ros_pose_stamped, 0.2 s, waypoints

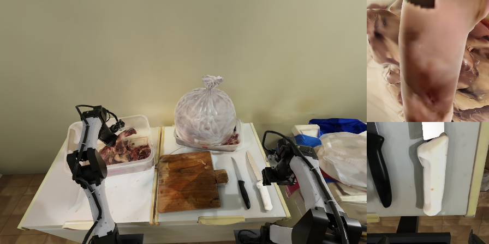R 200 -366 152, 1 -1 -100, -2 -100 1, 64. L 469 416 125, 11 4 -99, -59 -80 -10, 29. Camera -89 6 886, 68 0 -74, -3 -100 -3
right_pose: {position: {x: 0.2001, y: -0.3662, z: 0.1516}, orientation: {x: 1.000, y: -0.011, z: 0.005, w: 0.003}}
right_gripper: {position: 0.0635}
left_pose: {position: {x: 0.4692, y: 0.4161, z: 0.1246}, orientation: {x: -0.949, y: 0.311, z: -0.043, w: 0.037}}
left_gripper: {position: 0.0289}

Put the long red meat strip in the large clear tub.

right_pose: {position: {x: 0.1999, y: -0.3662, z: 0.1517}, orientation: {x: 1.000, y: -0.012, z: 0.006, w: 0.003}}
right_gripper: {position: 0.0637}
left_pose: {position: {x: 0.4696, y: 0.4201, z: 0.1121}, orientation: {x: -0.958, y: 0.286, z: -0.032, w: 0.022}}
left_gripper: {position: 0.0000}
